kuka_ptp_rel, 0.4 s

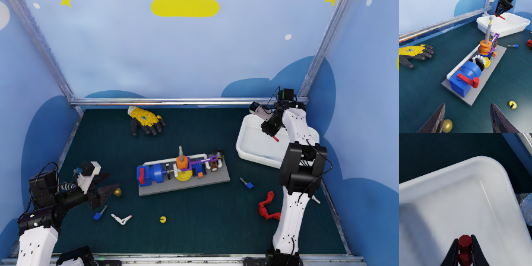R joints -9 128 116 -55 -13 -56, 527 -353 119, 42 17 -89, 71 -67 21, 13. L joints 17 42 32 -32 55 36, 234 236 196, 65 -65 -39, -71 -71 0, 55. Camera -125 -58 883, 64 -1 -77, -1 -100 0

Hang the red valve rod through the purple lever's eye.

R: PTP_REL {A1 3.95, A2 -11.25, A3 -17.55, A4 20.18, A5 -6.94, A6 12.43}
R: GRIP(0.0)
L: GRIP(54.9)
